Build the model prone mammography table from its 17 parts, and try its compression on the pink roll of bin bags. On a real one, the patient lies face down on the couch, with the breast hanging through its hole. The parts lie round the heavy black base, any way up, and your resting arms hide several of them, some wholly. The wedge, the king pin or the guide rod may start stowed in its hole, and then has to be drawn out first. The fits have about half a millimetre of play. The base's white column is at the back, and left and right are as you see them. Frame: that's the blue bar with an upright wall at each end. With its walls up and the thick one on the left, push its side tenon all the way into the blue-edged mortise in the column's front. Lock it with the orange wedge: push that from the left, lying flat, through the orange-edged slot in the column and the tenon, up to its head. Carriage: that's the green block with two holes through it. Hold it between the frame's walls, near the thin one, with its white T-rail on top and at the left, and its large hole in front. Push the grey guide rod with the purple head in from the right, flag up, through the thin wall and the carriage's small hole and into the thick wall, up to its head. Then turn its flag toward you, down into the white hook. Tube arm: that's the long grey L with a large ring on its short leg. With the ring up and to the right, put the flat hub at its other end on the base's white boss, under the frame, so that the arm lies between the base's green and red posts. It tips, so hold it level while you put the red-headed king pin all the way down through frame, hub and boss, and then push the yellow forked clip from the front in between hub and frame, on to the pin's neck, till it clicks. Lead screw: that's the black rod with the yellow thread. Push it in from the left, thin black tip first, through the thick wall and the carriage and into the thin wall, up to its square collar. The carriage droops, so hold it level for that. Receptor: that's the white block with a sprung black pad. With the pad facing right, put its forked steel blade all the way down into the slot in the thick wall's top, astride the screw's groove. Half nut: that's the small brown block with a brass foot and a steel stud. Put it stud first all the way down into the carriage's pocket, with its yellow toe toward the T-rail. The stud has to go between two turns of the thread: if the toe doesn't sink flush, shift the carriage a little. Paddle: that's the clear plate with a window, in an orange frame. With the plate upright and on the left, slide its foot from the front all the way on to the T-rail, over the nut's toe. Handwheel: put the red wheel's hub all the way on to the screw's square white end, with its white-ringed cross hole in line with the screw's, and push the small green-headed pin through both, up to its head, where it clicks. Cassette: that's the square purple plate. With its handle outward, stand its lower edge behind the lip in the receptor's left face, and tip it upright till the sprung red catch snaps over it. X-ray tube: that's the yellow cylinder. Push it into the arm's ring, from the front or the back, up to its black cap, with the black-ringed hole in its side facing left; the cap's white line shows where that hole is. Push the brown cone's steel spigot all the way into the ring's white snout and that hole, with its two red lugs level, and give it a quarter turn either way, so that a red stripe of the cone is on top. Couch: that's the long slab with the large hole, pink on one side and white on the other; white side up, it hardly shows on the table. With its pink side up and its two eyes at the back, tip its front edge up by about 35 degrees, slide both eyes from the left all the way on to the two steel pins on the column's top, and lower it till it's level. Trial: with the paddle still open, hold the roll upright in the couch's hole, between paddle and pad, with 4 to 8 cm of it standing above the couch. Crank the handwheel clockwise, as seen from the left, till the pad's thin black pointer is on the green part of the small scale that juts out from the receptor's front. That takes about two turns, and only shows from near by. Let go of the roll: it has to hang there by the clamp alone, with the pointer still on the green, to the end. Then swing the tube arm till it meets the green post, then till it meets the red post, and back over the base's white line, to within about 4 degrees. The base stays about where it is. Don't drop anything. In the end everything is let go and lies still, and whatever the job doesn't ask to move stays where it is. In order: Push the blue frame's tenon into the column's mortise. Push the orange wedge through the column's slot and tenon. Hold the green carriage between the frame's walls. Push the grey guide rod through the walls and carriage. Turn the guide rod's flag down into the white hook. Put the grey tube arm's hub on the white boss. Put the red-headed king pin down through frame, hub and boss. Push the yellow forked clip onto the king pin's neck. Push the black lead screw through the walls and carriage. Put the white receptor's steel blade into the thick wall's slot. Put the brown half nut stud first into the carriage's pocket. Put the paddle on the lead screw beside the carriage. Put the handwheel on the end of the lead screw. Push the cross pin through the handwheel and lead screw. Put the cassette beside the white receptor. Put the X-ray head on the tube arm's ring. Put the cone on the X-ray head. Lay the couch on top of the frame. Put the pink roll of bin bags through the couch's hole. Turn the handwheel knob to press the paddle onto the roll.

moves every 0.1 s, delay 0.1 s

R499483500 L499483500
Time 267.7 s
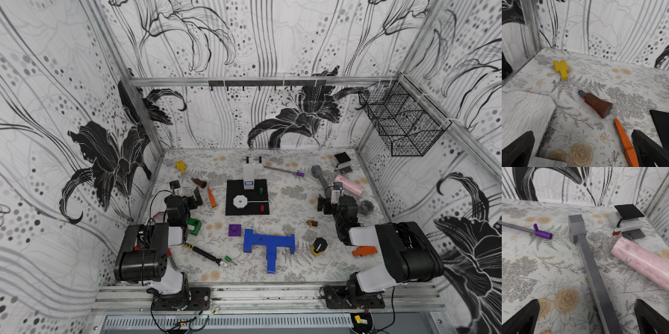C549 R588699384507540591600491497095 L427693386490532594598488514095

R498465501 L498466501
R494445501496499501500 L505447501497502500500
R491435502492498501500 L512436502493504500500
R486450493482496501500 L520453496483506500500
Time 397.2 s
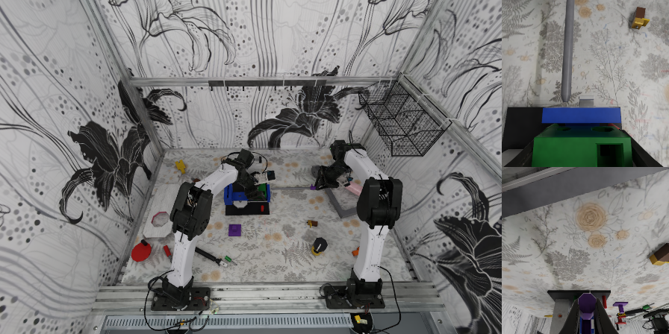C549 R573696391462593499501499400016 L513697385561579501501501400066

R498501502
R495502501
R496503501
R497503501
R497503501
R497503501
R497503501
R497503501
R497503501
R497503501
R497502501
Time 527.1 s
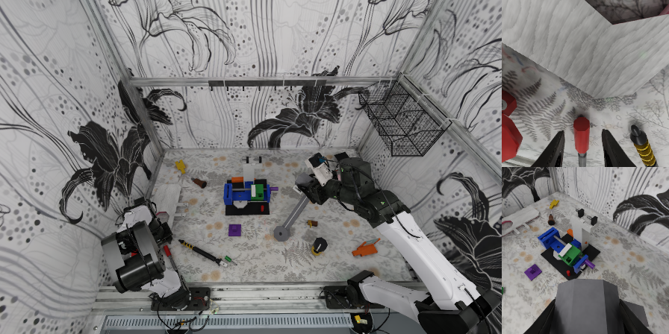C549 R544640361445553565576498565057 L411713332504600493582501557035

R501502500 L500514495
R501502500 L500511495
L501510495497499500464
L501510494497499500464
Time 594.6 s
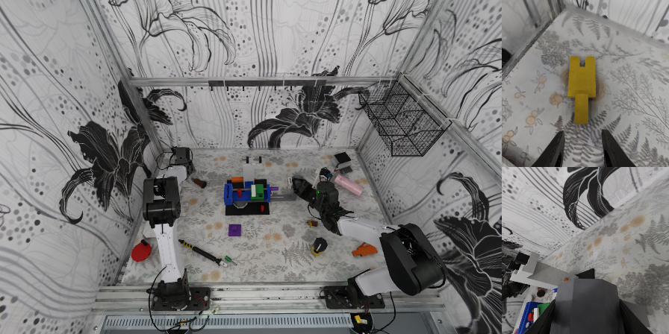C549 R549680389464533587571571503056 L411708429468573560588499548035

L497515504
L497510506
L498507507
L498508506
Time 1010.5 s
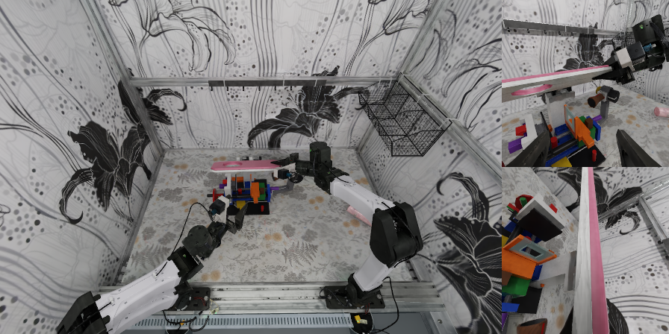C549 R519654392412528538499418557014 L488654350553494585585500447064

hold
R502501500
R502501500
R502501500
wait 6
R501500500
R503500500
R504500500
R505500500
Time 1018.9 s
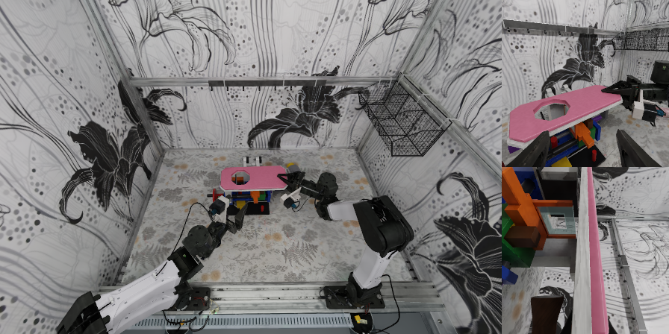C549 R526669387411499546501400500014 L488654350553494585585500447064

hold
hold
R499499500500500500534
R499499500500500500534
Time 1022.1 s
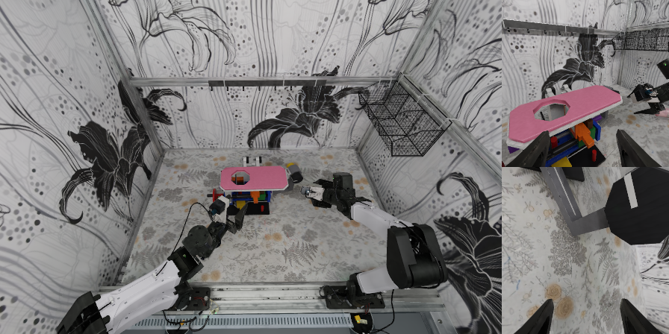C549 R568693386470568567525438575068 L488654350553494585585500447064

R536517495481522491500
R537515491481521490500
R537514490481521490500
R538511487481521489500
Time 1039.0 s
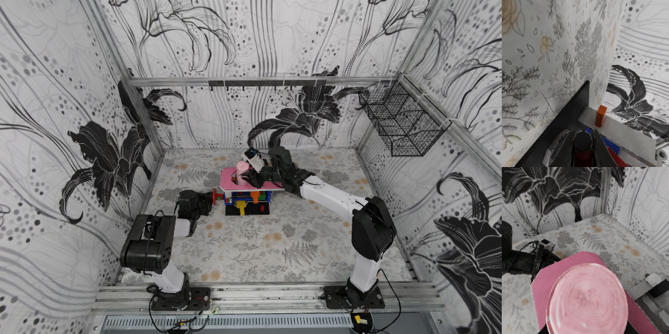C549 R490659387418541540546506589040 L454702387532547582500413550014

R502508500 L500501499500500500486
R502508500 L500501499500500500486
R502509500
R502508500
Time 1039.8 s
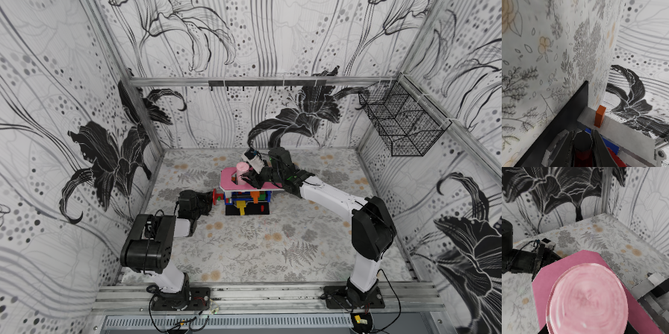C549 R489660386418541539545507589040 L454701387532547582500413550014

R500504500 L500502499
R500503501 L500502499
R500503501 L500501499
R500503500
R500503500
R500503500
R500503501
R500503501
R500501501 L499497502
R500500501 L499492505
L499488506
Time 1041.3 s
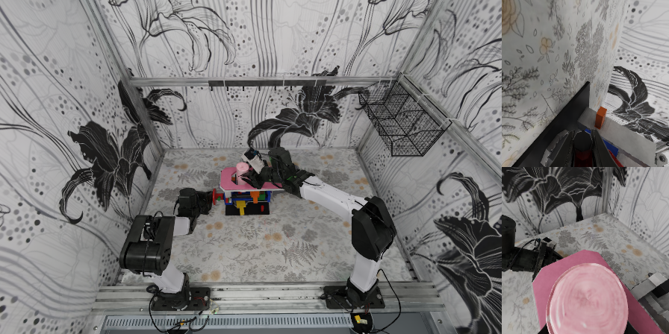C549 R489660386417541539545507589040 L454701388532550580500415553014

L503470503505501500490
R500497501 L503468501505501499490
R500495501 L503465499506502499490
R499495500 L503463496507502498490
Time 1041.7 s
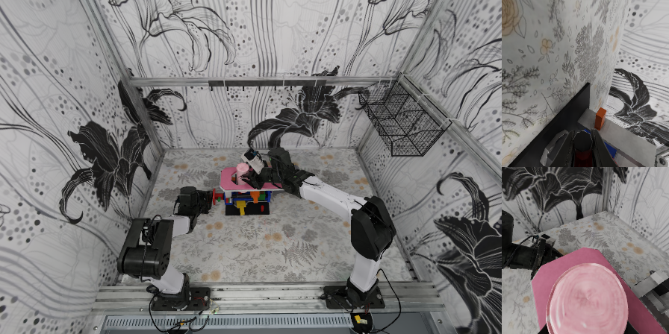C549 R490661386418542538545508589040 L454700387529552580501416555014

R499497500 L504460494508503498490
L504459493509503497490
L503459492510503497490
L504459491512504498490
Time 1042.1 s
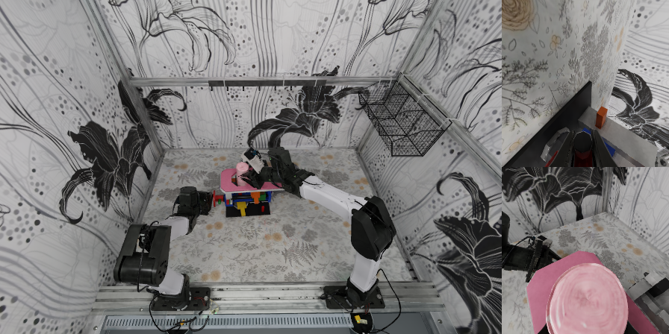C549 R489660386418542538545507589040 L454699385529556578500419558014

L504460490512504499490
L504467488511504500490
L503485484506504501490
L502496486503503501490
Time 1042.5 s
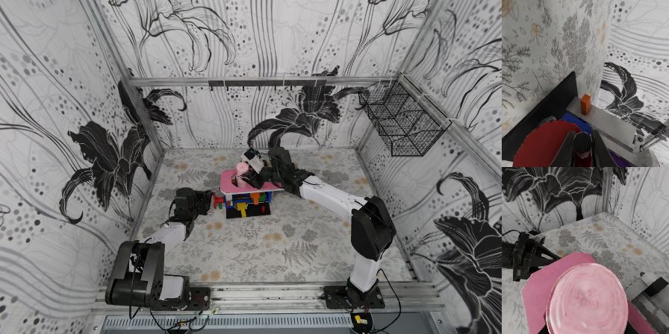C549 R489660386418542538545507589040 L455690382531548582498414551014

L502501486501503501490
R499499500 L502506485500503501490
L502510485499503501490
L502515485498502502490
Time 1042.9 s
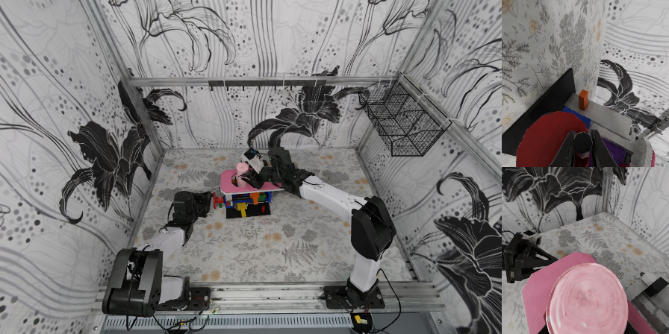C549 R489660386418542538545507589040 L455689379532544584498412547014

L502519485497502502490
L501523485496502502490
L500527486494502502490
R500500501 L501531487493502502490
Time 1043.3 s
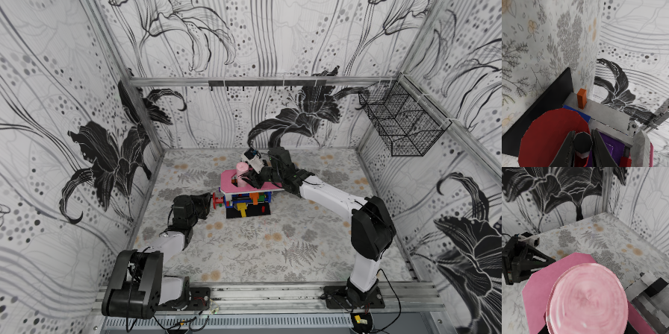C549 R489660386418542538545507589040 L455689377532540586497410543014

R500499501 L501535489491502502490
L500538490490502502490
R499500501 L499541490489501502490
L499543490487501502490
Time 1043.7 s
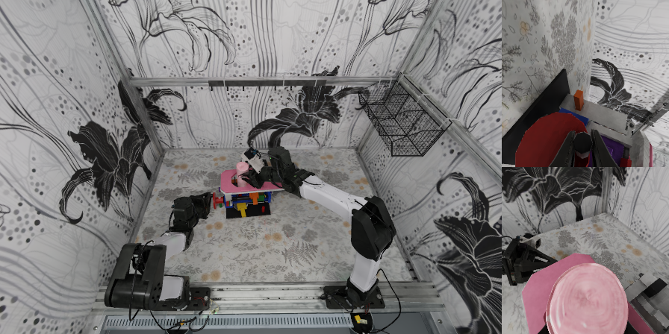C549 R489660386418541539545507589040 L455689379532535588497408538014

L499545490486502503490
L499546491485502503490
L500547492485502503490
L501545493484503503490
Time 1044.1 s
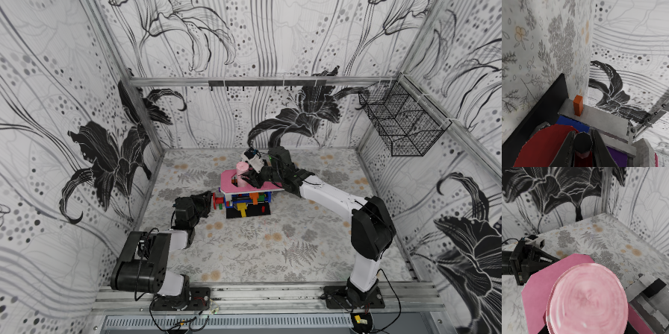C549 R489660386418541539546507589040 L454692382531533589496407536014

R499501500 L501542494485503503490
L501536495486503502490
L501529498488503502490
L500514503493503502490
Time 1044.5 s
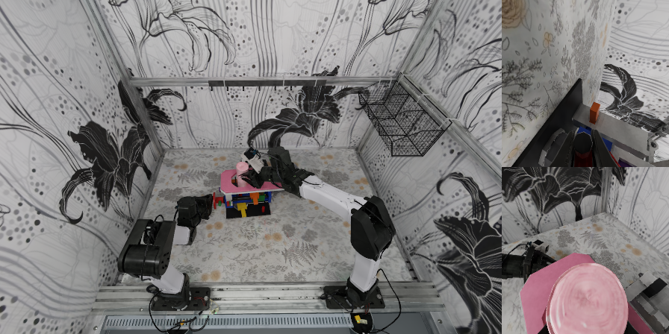C549 R489660387418542539546507589040 L454700383531542585497411545014

L500507507495502502490
L500507508496502502490
R499499500 L500505510496501503490
L498502512497500503490
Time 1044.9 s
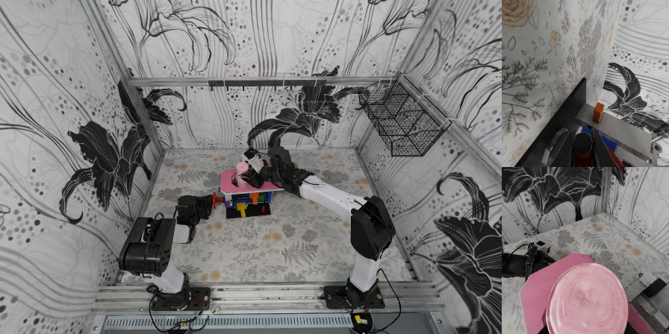C549 R489660387418542539546507589040 L454701383533543584497412547014

L498500514497500504490
L498500514498499504490
L498500514499499504490
L498500513499499504490
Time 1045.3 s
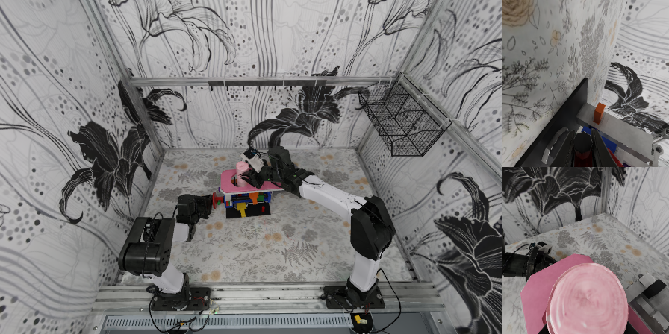C549 R489660387418541539546507589040 L454702383534545582497413549014

L498500513500499504490
L498500513500499504490
L498500513500499504490
L498500513500499504490
L498500513500499504490
L498500513500499504490
L498500513500499504490
L498500513500499504490
L498500513500499504490
L498500513500499504490
L499500509500499503490
L500500505500500502490
L500500502500500501490
L501500500500500500490
R499501499 L500501500494500500490
R499501498 L500501500488500499490
R498501497 L500502500480500499490
R498501497 L501503499475501498490
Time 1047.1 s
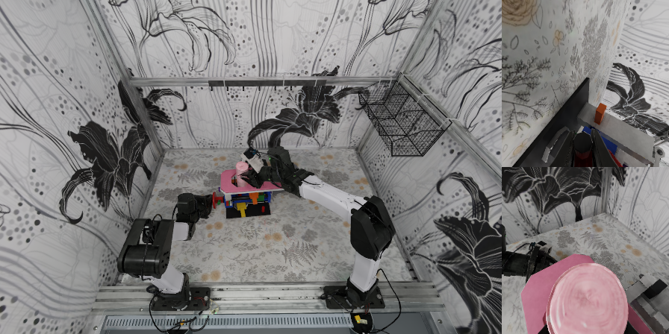C549 R489660387418542539546507589040 L454702383534549580496415553014

R499501497 L501503499472501498490
R500502497 L501503499472501497490
R500502497 L502503498472501497490
R500502497 L502503498472501497490
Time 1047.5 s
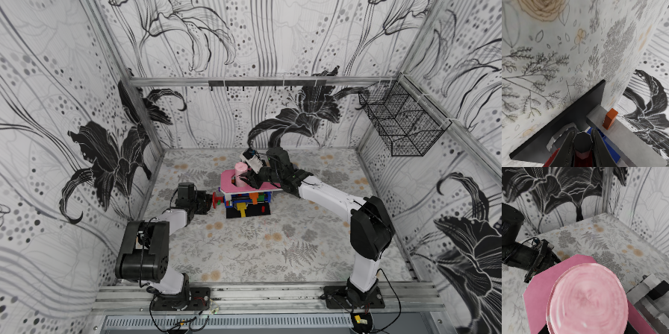C549 R488660386418542539546507589040 L454702383535566566496430571014

R500502497 L502503498472501497490
R501502498 L502502498473500497490
R501502498 L502502497474500496490
R502502498 L502502497474500496490
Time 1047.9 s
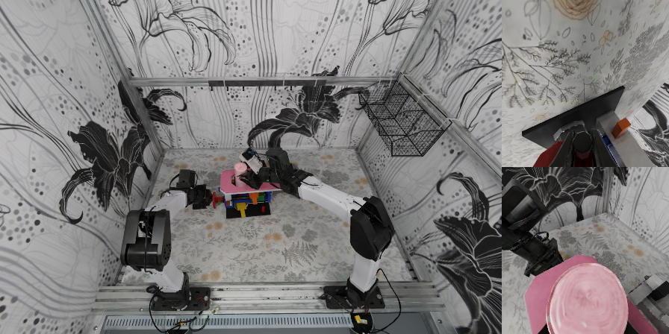C549 R488660386418542539546507589040 L454702383537583542495457590014

R502502498 L502502497475500496490
R502501498 L502501498476500497490
R501498499 L502501498478500497490
R500496499 L501501498479500497490
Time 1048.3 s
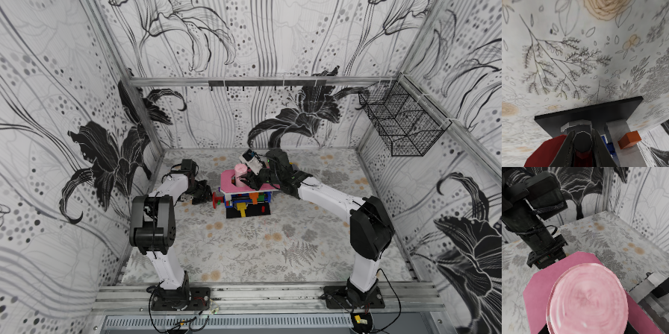C549 R488661385418542539546508589040 L454703382539590518494483598014

R500496499 L501501498481500497490
R501496499 L501500498482500497490
R501497499 L501500499488500498490
R501497499 L501500499493500498490
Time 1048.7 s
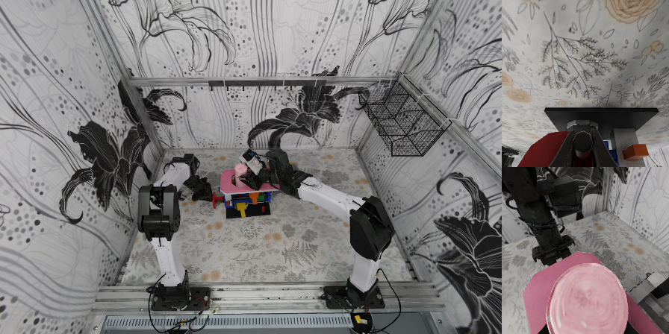C549 R488661385418542539546507589040 L454703382540592500495503600014

R501496499 L501500500498500498490
R500495499
R500495500
R500496500
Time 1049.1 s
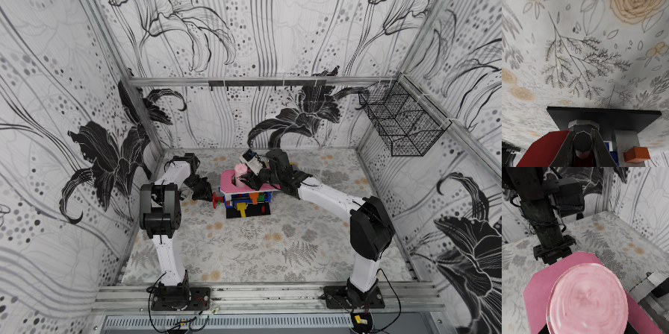C549 R488661385418542539546507589040 L454703381540592498495505600014

R500498500
hold
hold
hold
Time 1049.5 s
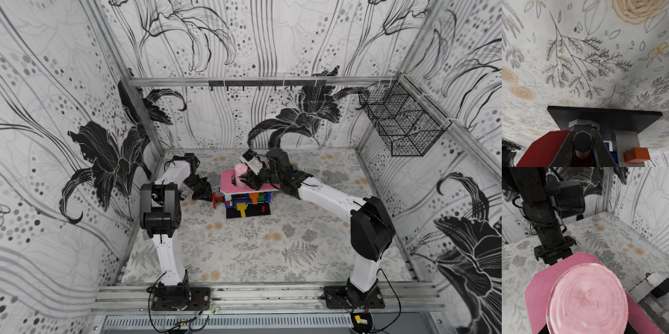C549 R488661385418542539546507589040 L455703381541591497494506600014

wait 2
L501494504502500500490
R501499501 L501488508504500500490
L501484508503500500490
L501482507
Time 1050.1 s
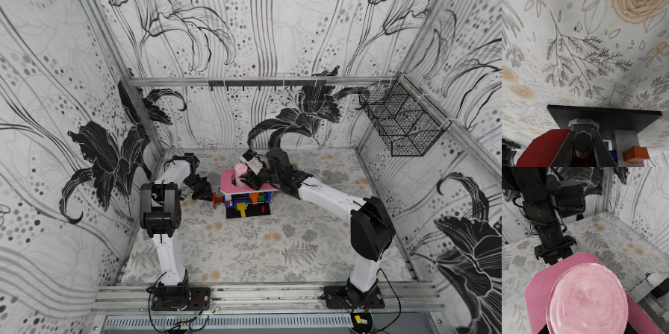C549 R488661385418542539546507589040 L454703382541591496494507600014

L501482504
L502483501501500499490
L502482498500500499490
L503481496
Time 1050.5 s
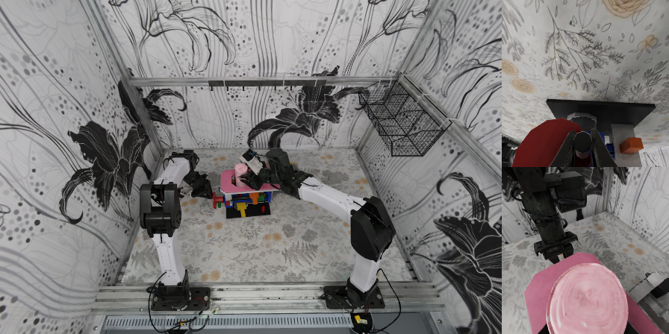C549 R488661385418542539546507589040 L454699383541591497494506600014

L503482494499501499490
L503481491
L504480488
L504481485498500500490
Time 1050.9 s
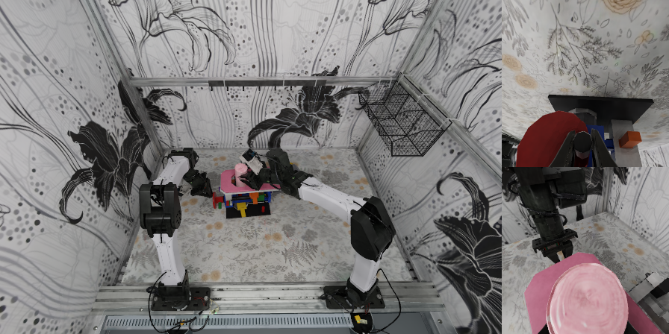C549 R488661385418542539546507589040 L454697383541591496495506600014

L504480481
L504478477497500500490
L503478473497500500490
L503479470496500500490
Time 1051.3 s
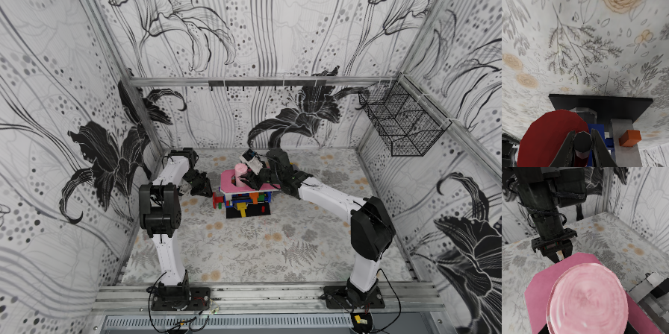C549 R488661385418542539546507589040 L454696383540591497494506600014

L504482467495500500490
L504485464494501500490
R499500500 L504489462493501500490
L503492460492501500490
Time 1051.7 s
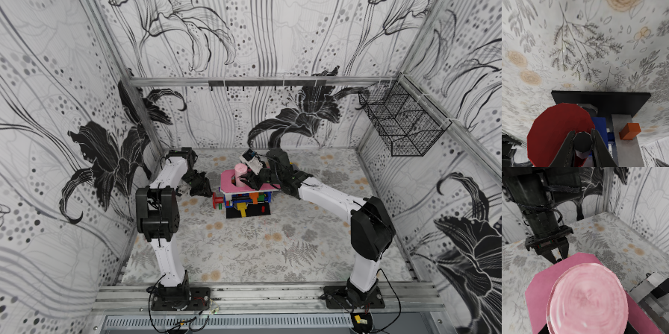C549 R488661385418542539546507589040 L454693381540592500493503600014

L503496459491501500490
R500500500 L503499458490501500490
L503502457488501500490
L503505455487501501490
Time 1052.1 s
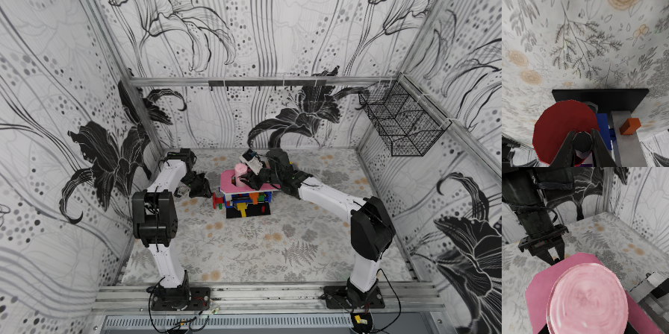C549 R488661385418542539546507589040 L454692380540591505493498600014

R499500500 L503508454486502501490
L503511452485502501490
L503514452484502501490
L503517451483502501490
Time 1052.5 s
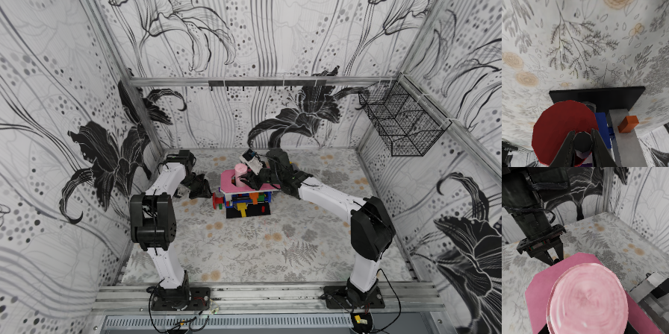C549 R488661385418542539546507589040 L454692380540591509493493600014

R499500500 L503520451482502502490
L503523451481502502490
L503526452480502502490
R499500499 L503528451480502502490
